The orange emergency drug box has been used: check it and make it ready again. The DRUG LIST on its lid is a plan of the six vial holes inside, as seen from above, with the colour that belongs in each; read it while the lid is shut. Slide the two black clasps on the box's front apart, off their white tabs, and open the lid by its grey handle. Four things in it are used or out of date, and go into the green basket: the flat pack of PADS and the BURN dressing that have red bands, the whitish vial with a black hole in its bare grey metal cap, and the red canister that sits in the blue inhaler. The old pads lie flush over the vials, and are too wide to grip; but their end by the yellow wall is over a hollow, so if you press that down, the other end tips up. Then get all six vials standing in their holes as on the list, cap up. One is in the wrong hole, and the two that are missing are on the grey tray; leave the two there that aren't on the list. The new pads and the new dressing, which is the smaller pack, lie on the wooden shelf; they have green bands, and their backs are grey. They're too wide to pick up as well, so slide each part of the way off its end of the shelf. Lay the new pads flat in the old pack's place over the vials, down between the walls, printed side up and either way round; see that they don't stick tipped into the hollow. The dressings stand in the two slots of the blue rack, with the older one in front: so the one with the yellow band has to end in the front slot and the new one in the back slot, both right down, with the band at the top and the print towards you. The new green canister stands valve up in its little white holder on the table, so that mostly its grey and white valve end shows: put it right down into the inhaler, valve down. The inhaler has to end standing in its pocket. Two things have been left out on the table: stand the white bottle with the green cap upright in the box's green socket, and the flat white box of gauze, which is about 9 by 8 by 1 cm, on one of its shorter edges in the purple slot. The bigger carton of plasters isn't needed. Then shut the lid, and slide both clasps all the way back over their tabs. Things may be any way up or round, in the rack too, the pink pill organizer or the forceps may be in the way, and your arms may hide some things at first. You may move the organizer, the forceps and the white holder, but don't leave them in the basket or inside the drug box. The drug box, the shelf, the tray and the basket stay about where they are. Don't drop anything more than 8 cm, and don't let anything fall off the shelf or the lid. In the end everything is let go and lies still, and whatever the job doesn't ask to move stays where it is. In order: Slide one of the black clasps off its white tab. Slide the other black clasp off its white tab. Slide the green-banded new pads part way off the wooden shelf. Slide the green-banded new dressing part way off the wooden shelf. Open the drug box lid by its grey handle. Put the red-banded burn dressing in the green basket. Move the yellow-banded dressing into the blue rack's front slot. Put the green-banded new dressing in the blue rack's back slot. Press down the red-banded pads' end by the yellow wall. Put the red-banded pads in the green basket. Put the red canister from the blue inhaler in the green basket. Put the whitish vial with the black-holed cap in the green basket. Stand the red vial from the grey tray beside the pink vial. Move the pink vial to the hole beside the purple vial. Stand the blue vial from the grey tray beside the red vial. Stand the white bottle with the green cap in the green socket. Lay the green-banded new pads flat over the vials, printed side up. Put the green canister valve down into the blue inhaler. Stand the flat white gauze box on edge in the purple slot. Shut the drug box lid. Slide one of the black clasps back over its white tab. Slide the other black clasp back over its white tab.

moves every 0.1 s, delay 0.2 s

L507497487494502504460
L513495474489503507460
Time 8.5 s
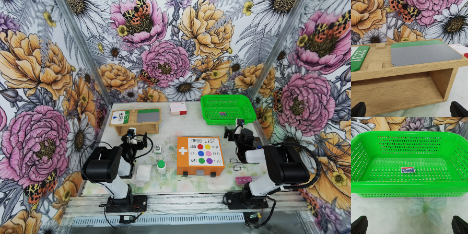C550 R593691392503531595600496497095 L443687379509510599600501490095

L513494472489503507460
L512510467483503510460
L510534463474501512460
L511538458472501514472
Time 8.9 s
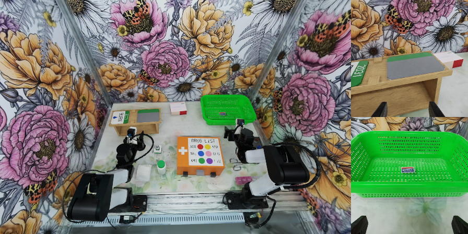C550 R593691392503531595600496497095 L448676372513508599599506487028

L510524457478500515488
L508519459479498516500
L505510465483497516500
L510498463487497516500
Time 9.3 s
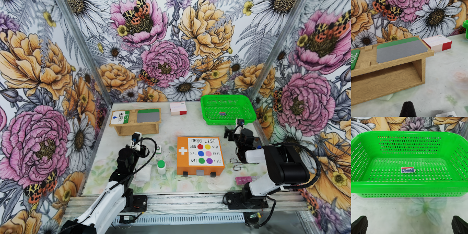C550 R593691392503531595600496497095 L455677359517523596597513480000

L514490460491497516500
L519487462494498514500
L513488468496496511500
L507493475496493510500
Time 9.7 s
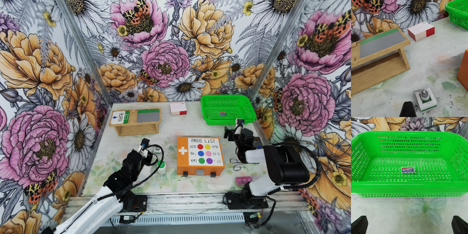C550 R593691392503531595600496497095 L468673346525533591592522466000

L499495485498491507500
L505494487498494505500
L511493486499497503500
L523491483498501502500
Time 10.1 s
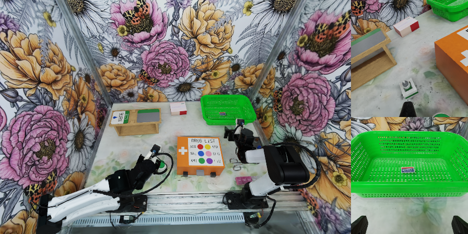C550 R593691392503531595600496497095 L474673338523540589589529464000

L528490480498504501500
L527494480497501502500
L526498478496499503500
L524501480496498504500
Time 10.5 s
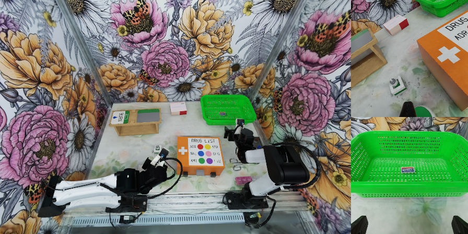C550 R593691392503531595600496497095 L486672331529545584584531455000

L523503482497498504500
L524503483497499504500
L528501483498500503500
L522499488
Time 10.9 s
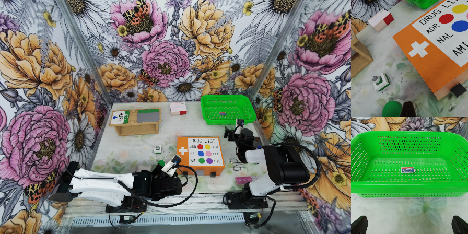C550 R593691392504531595600497497095 L497676324528553580579534449000

L523503488498500503500
L525505487498501504500
L533508483497503505500
L524506487498503504500
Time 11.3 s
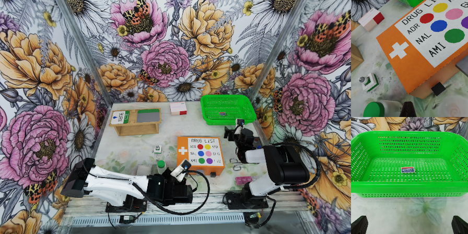C550 R593691392503531595600497497095 L506678319528556578577536447000

L524508488497502503500
L528509488497502503500
L536512485497503504500
L539515484497504504500
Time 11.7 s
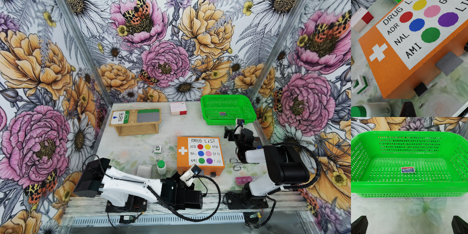C550 R593691392503531595600497497095 L515682315527560576573538443000

L538516484497504504500
L538516485497504504500
L536517487497504504500
L531516491498503504500
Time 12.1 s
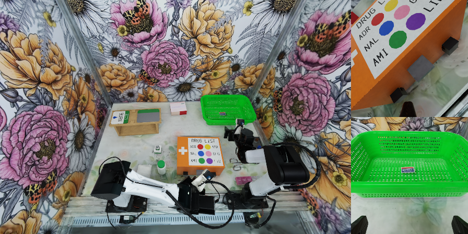C550 R593691392503531595600497497095 L527688311527564572569539439000

L526514493498503504500
L521511495499503504500
L515507497499502503500
L510506501
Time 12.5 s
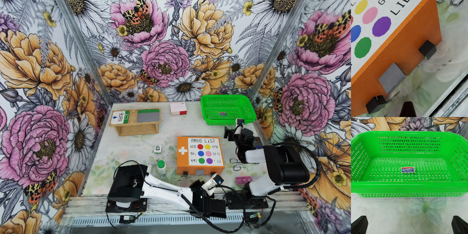C550 R593691392503531595600497497095 L536693308527567569566539436000

L507506505
L505507506
L505507508
L504508509502500502500
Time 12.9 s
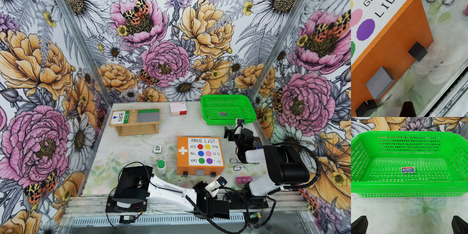C550 R593691392503531595600497497095 L539695308528568568565538435000

L503509510502500503500
L502510509502500503500
L500508508502500503500
L498506506501500503500
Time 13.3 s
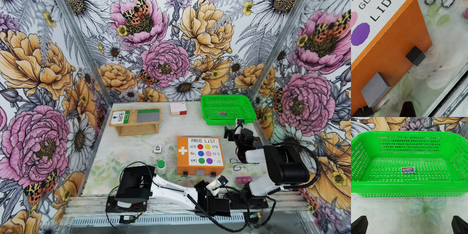C550 R593691392503531595600497497095 L541697309529567568565538435000

L497506505501500504500
L495506505501500504500
L495506505502499504500
L495506505502499504500
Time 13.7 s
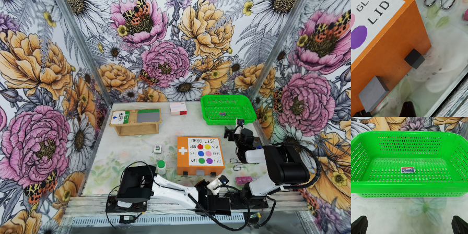C550 R593691392504531595600497497095 L542697310530567568565538434000

L495505505502499504500
L496503504501500503500
L496501503
L497500501
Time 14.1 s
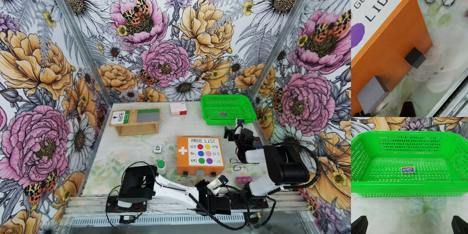C550 R593691392504531595600497497095 L541698310528567568565539435000

L498499500
hold
hold
hold
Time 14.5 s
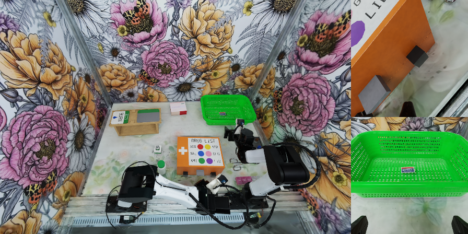C550 R593691392504531595600497497095 L540699311527568569564541435000

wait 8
L504504506
L507510511500500498500
L509516516
L509521519
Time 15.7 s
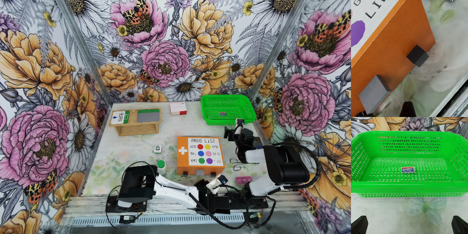C550 R593691392503531595600497497095 L541699312527567569564541435000

L510523517
L510524514
L510522512
L510521511499501500500
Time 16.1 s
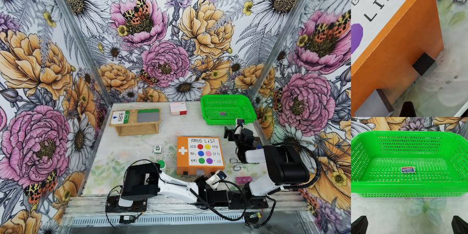C550 R593691392503531595600497497095 L542703318526566570565541436000

L513518507
L516516504498501501500
L521511501
L527505500497501499500
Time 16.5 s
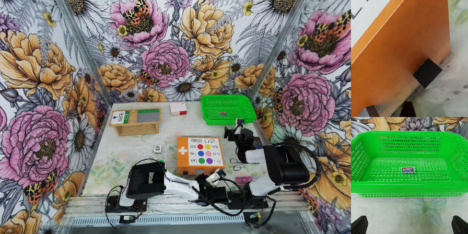C550 R593691392503531595600497497095 L542708321525566571564544437000

L527503499497501499500
L525505499
L525506499
L527506498497501499500
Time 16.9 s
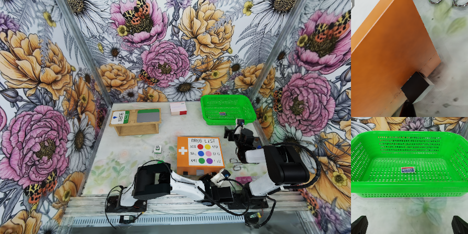C550 R593691392503531595600497497095 L549708321525566571564544437000

L522506498497501498500
L515506498497501498500
L510506498497501498500
L509505498497501498500
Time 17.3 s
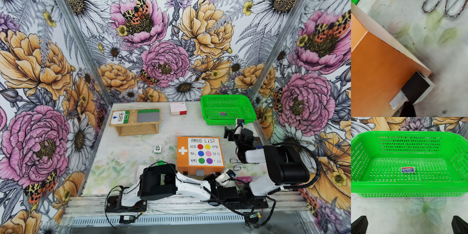C550 R593691392503531595600497497095 L554708321525566571564544437000

L510505499497500498500
L509505499497500497500
L497504494498500497500
L487501490498500496500
L475499487499500496500
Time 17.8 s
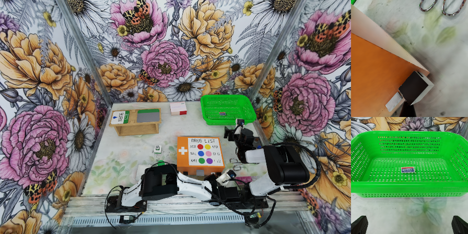C550 R593691392504531595600497497095 L555709321525567570563544436000

L466494486499499496500
L462486487500500495500
L460484489500500494500
L469486494500499495500
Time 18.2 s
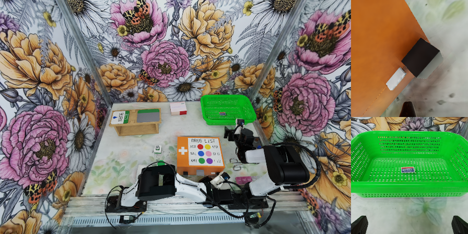C550 R593691392504531595600497497095 L545712318524568569563543435000

L467489499500499496500
L465491502501499496500
L467493502
L471492507
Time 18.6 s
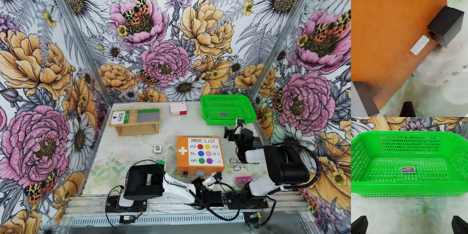C550 R593691392503531595600497497095 L534711317526568568563541435000

L476492512
L471493515
L472493515
L475493509501500499500
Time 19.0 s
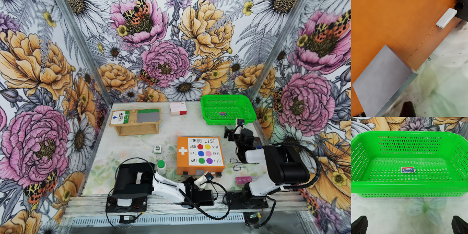C550 R593691392503531595600497497095 L526711319526568569564541435000

L476495504
L482496501
L481496501
L482496502
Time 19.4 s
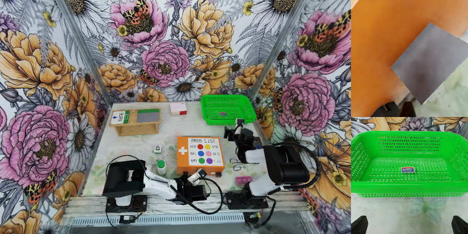C550 R593691392503531595600497497095 L520710321527568569565540435000

L480497502
L481497503
L481498504502499503500
L479499505502499503500
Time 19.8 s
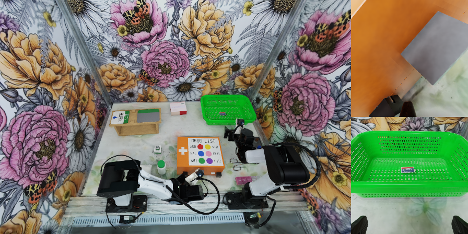C550 R593691392504531595600497497095 L518709321529568567565538434000

L477499505503499503500
L476499506503498503500
L477499506503498504500
L480499506503498504500
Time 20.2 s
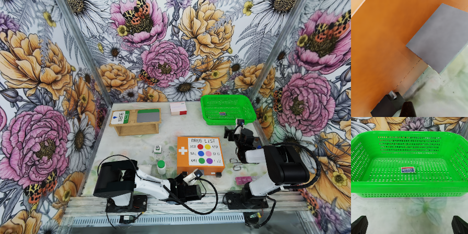C550 R593691392504531595600497497095 L516709320530568567564537433000

L482499506503498504500
L483499506503498504500
L483499506503497503500
L483499506503497503500
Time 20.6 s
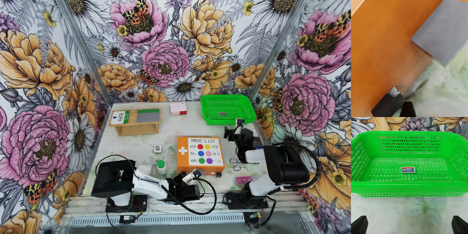C550 R593691392504531595600497497095 L515709320530568567564537433000

L483499506503497503500
L485499506503498504500
L489499506503498503500
L492499506503498503500
L494499505503498502500
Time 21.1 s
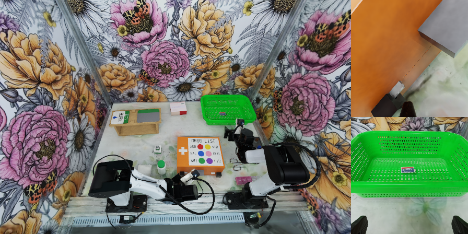C550 R593691392503531595600497497095 L513709320529569567564538433000

L495499505503498502500
L496498505503498501500
L497498505503498501500
L498498504502498500500
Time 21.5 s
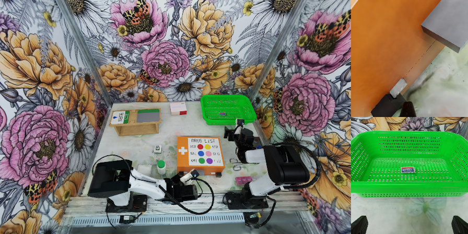C550 R593691392504531595600497497095 L512709320528569567563539433000

L498498504
L499498504
L499498504
L499498503
L499498503
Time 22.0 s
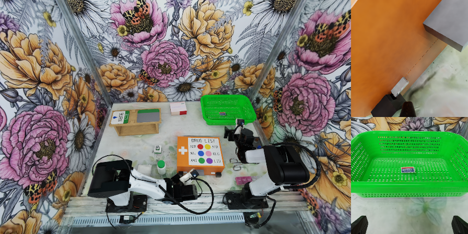C550 R593691392504531595600497497095 L511709321528569567563540434000

L500498502
L502489498502499502500
L504480493502498504500
L506467489501498504500
L509457484501498503500
L500448484496495502500
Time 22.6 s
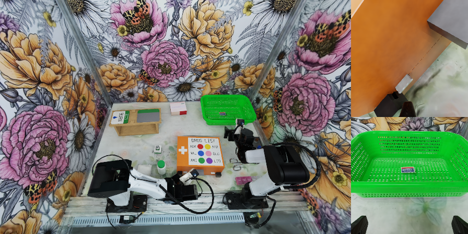C550 R593691392504531595600497497095 L510706321522568570563545436000

L491443484491492502500
L483442492488489499500
L478445499486488498500
L474456511485488497500
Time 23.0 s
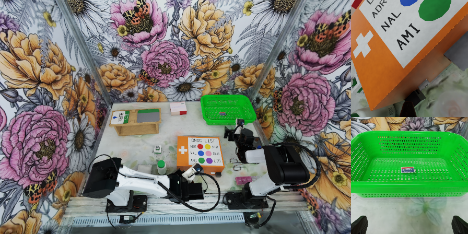C550 R593691392504531595600497497095 L510686322515567573568546443000

L474464520484488495500
L479476521485491494500
L487484519486495493500
L494489517487498492500
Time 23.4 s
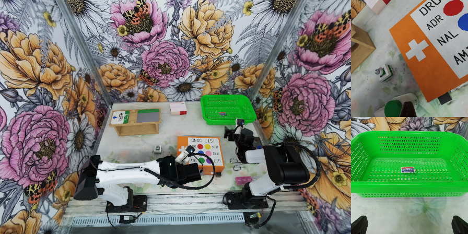C550 R593691392504531595600497497095 L498671333503570571581541457000

L498491518489500491500
L501491520490501489500
L503490523492501488500
L513491514493504487500
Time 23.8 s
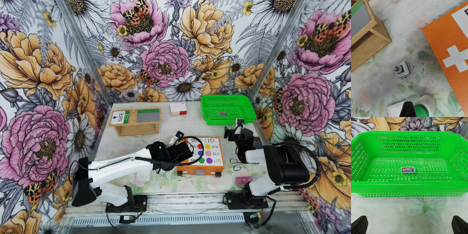C550 R593691392504531595600497497095 L487668343494574567585539465000

L515491516495505487500
L514492520496505486500
L508491529497502485500
L514491522498504485500
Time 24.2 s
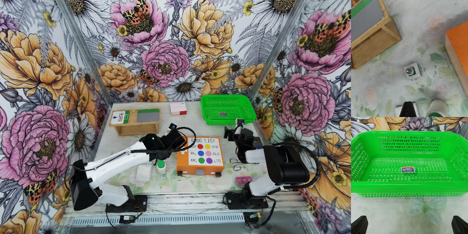C550 R593691392503531595600497497095 L481668351490576564588537470000

L517491522499505485500
L516491526499505486500
L510492534500502486500
L516493528500504486500
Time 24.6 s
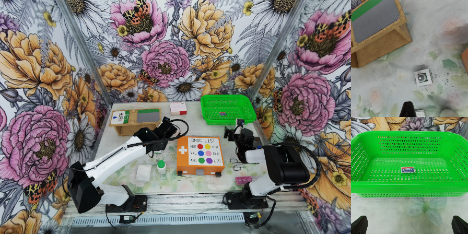C550 R593691392504531595600497497095 L473668359487577563591534477000

L518495529500505486500
L516495532501505486500
L509494539502502486500
L516494532502504487500
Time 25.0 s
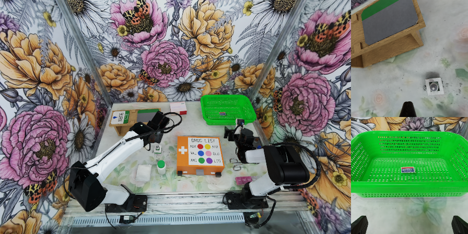C550 R593691392503531595600497497095 L466668367483578561593532484000

L516493533503505487500
L514493536504504486500
L507494542505502486500
L513494535505504487500
